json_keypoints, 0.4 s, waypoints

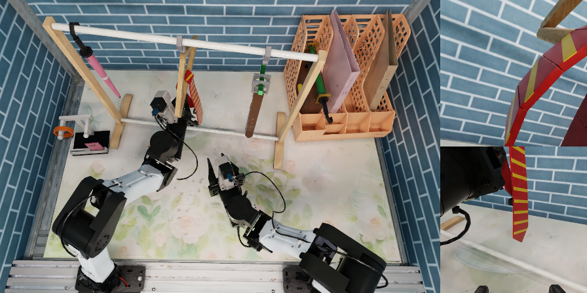R 318 -4 183, 92 38 -5, 38 -93 0, 39. L 497 95 247, 97 -14 18, -20 -91 36, 3. Camera 53 -17 922, 38 0 -92, 1 -100 0
{"right": {"points": [207.4, -49.1, 189.6, 307.1, 23.6, 183.4, 329.6, -31.4, 183.5]}, "left": {"points": [380.0, 112.2, 225.5, 494.5, 84.6, 251.4, 499.1, 105.6, 243.2]}}

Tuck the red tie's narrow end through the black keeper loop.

{"right": {"points": [207.4, -49.2, 189.6, 307.0, 24.0, 183.6, 329.7, -31.8, 183.6]}, "left": {"points": [378.1, 103.4, 245.4, 493.3, 80.3, 271.9, 497.1, 97.7, 262.8]}}
